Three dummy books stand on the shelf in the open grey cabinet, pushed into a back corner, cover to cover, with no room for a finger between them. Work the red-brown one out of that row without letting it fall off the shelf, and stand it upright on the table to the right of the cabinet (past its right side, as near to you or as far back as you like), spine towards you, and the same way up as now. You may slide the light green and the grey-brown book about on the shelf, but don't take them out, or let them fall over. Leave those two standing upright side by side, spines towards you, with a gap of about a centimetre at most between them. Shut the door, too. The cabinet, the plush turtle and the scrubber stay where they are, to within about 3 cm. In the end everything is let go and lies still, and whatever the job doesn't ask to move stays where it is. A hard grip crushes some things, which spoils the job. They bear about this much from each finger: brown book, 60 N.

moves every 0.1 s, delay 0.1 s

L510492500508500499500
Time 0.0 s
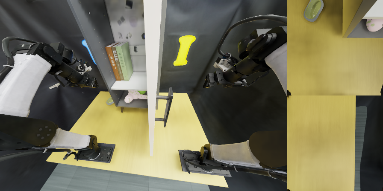C542 R589570338504587549600499493092 L413570352503587548600502490092

L520485499515500498500
L528477496521500497500
L528473492523498496500
L526474493522497495500
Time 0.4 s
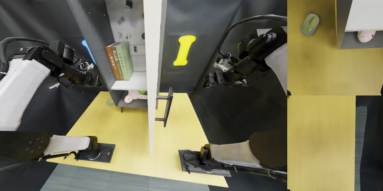C542 R589570338504587549600499493092 L423564353508575565599502485092

L524477494521495494500
L519482496518494495500
L514485497515493496500
L510486499513493497500
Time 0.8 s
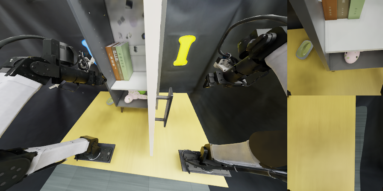C542 R589570338504587549600499493092 L433558352512558580599501484092

L509486500513493497500
L515483501516492497500
L521479501520491497500
L521478504521488497500
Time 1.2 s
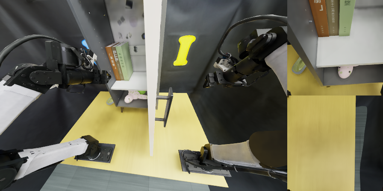C542 R589570338504587549600499493092 L443552352515542589599501483092

L517480506520485498500
L515483509517482499486
L515487511515481501486
L516491515513480502481
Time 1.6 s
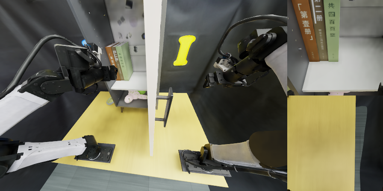C542 R589570338504587549600499493092 L454544355509520598600498491079

L515495516511480503487
L511497513508482504494
L506495509507485504487
L504493507506487503487
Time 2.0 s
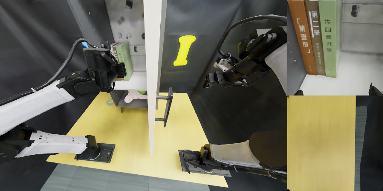C542 R589570338504587549600499493092 L462543360496511599600499504063

L505493505505490503494
L505494504504492503500
L504492503504493502500
L503491502504494502500
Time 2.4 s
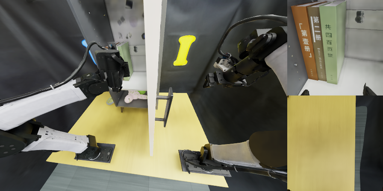C542 R589570338504587549600499493092 L465543363486505599599500514054

L503491502503495502500
L503491502503495502500
L504491503503495501500
L503491501503496501500
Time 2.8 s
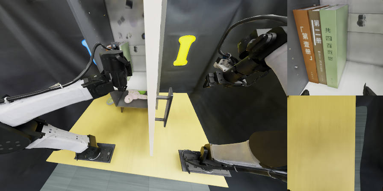C542 R589570338504587549600499493092 L467542364483502598598500517054

L500491500502498501500
L498490499
L498491499
L498491499
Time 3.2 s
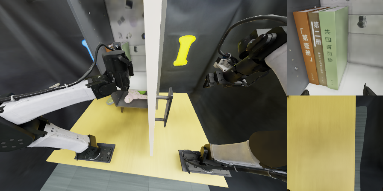C542 R589570338504587549600499493092 L468542364481501598598502519054

L498491499
L498491499
L499493499
L499496499
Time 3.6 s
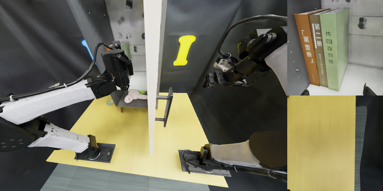C542 R589570338504587549600499493092 L468541364480500598598502520054

L500498500
hold
hold
hold
hold
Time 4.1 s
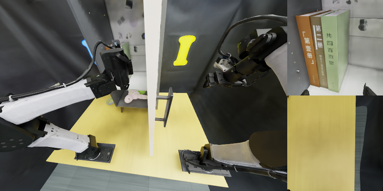C542 R589570338504587549600499493092 L468540364480500598598501520054

L500503514500495500500
L500506529500490500500
L501508528499491501500
L498513532498489502500
L496509535499488500500
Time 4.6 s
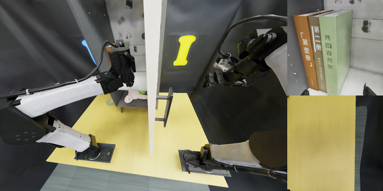C542 R589570338504587549600499493092 L469542372473500596596501527054

L495506529500489499500
L496510530500489500500
L496508529500490499500
L495508530500489500500
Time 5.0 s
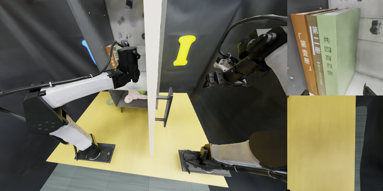C542 R589570338504587549600499493092 L469543381464500593593501536054

L495508520499492500500
L496508517499493500500
L495506516499494500500
L495507517499493500500
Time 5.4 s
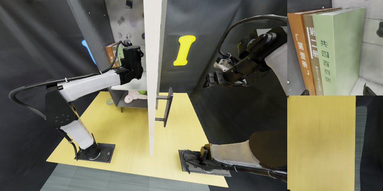C542 R589570338504587549600499493092 L469543388456499590590500544054

L496510516499494500500
L496510514499495500500
L496509513499495500500
L496508513499495500500
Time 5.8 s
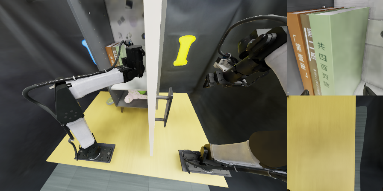C542 R589570338504587549600499493092 L469544391453499588588501547054

L496509513499495500500
L496510511499496500500
L495509508499497500500
L496507506
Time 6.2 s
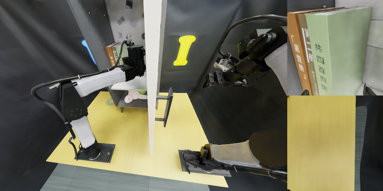C542 R589570338504587549600499493092 L469545394450499587587501550054

L496506505
L496507505
L496508505
L497507504
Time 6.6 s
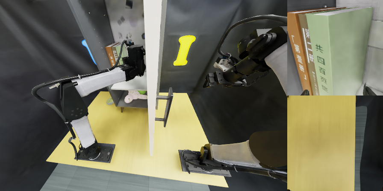C542 R589570338504587549600499493092 L468545394449500586586501551054

L499505503
L500503501
hold
hold
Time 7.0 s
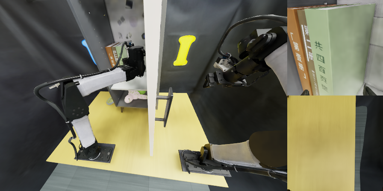C542 R589570338504587549600499493092 L468546395449500586586500551054

hold
L494500507
L488499515500499501500
L486499521
L489498521
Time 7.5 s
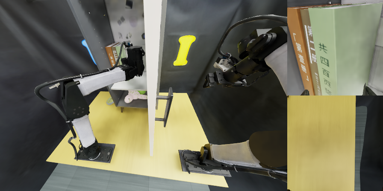C542 R589570338504587549600499493092 L464547397446500584584501554054

L495496517
L499495513500503500500
L500495511500503500500
L501496510500503500500
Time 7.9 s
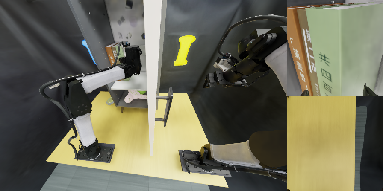C542 R589570338504587549600499493092 L461547402444500583583501556054

L500498510500503500500
L500498510500503500500
L500498510500503500500
L500497509501503500500
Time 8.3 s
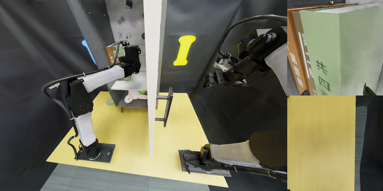C542 R589570338504587549600499493092 L459547405444501583583501556054

L502497507501503500500
L503497504501503500500
L504497503501503500495
L504496502501503500495
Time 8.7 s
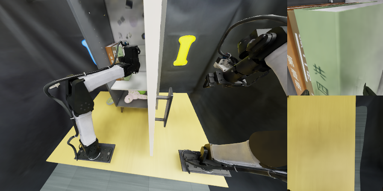C542 R589570338504587549600499493092 L458547406445501583583501555051

L504496502501503500494
L503496502501503500494
L503497501500502501494
L502498501500502501494
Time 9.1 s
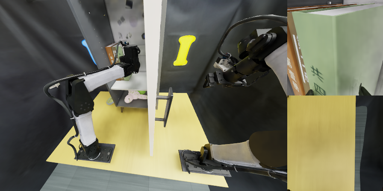C542 R589570338504587549600499493092 L459547407446500584584500554044

L501498500500501501494
L501499500500501500494
L501500500499501500494
L500500500500501500494
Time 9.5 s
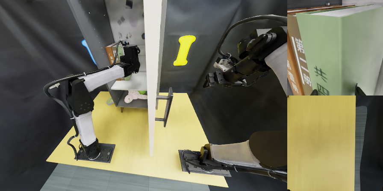C542 R589570338504587549600499493092 L459546407446500584584501554034

L501500500500501500494
L501500501500501500494
L502500501500501500494
L502500501500502500494
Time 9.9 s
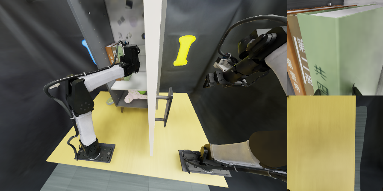C542 R589570338504587549600499493092 L459546406445500584584501555029

L502500502500502500494
L502500502500502500494
L501500502500502500494
L501500503500502500494
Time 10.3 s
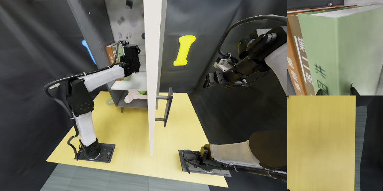C542 R589570338504587549600499493092 L459546406445500584584501555024

L501500503500502500494
L501500503500502500495
L501501504500503500494
L501500504500503500495
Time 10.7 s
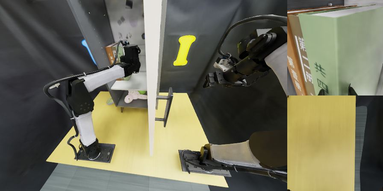C542 R589570338504587549600499493092 L459546406445500583583501555022

L501501504500502500495
L500501505500503500494
L500501505500503500495
L500501505500503500495
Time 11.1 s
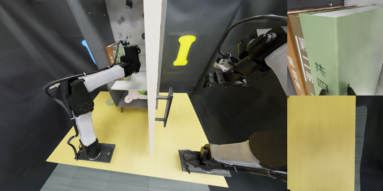C542 R589570338504587549600499493092 L459546405445500583583501555019

L500501505500503500507
L500501505
L500501505
L500501505
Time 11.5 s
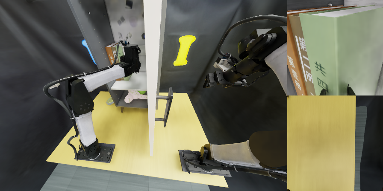C542 R589570338504587549600499493092 L459546405445500583583501555019

L500501505
L500501505
L500501505
L500501505
L500501505
L500501505
L500501505500502500505
L500501505
L500501505500503500514
L500501506500503500509
L498501505500502500516
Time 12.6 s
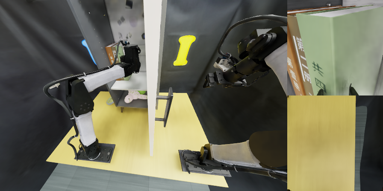C542 R589570338504587549600499493092 L460546406447500585585501553030

L496501503500500500511
L494501505500499500518
L491501506499497500512
L491501504499497500506
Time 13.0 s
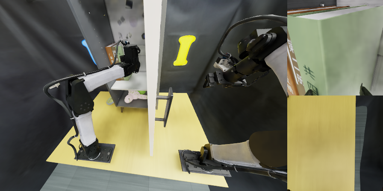C542 R589570338504587549600499493092 L460546408449500586586501551052

L494501502500497500500
L494501501500497500500
L494501501500496500500
L494501502500496499500
L494501501500497499500
L494501501501497499500
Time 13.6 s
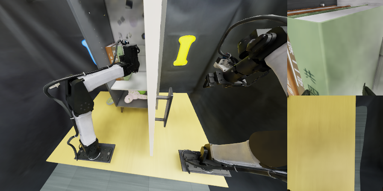C542 R589570338504587549600499493092 L460546408449500586586502551052

L494501501501497499500
L495501501500497500500
L495502501
L496502501
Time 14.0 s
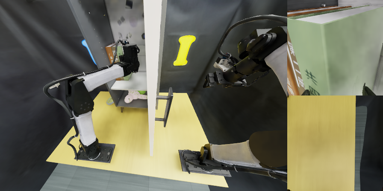C542 R589570338504587549600499493092 L460546408449500586586501551052

L496502501
L496502501
L498502501
hold
L503502500
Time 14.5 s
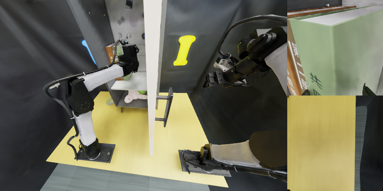C542 R589570338504587549600499493092 L458546408447500585585501553052

L503502500
L503502500
L503501499
L503501499
L503501499
L503501499
L503501499
L502501500500500500495
L502501500500500500495
L503501500500501500494
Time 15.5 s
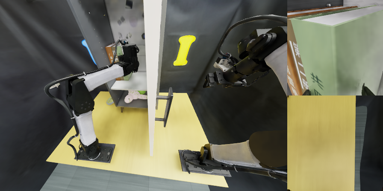C542 R589570338504587549600499493092 L457546408446500584584501554048

L504501500500502500494
L504501501500502500494
L505501501500502500494
L504501501500502500494
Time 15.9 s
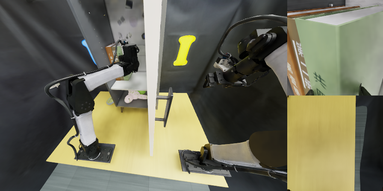C542 R589570338504587549600499493092 L457546408445500583583501555043

L504501502500502500494
L503501502500503500494
L503501503500503500494
L503502503500503500495
